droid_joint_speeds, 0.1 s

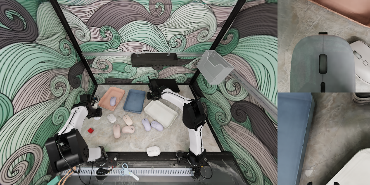R joints 32 124 102 -42 4 31, 455 -49 112, 43 18 -89, 1 -98 -19, 23. L joints 20 81 57 -48 5 15, 286 389 123, 33 2 -94, 5 -100 0, 55. Camera -60 56 796, 65 0 -76, 0 -100 0

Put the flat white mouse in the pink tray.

[-0.34, -0.24, -0.30, -0.03, -0.43, -0.80, 0.71, -0.13, 0.53, 0.51, 0.01, -0.02, -0.01, 0.49]
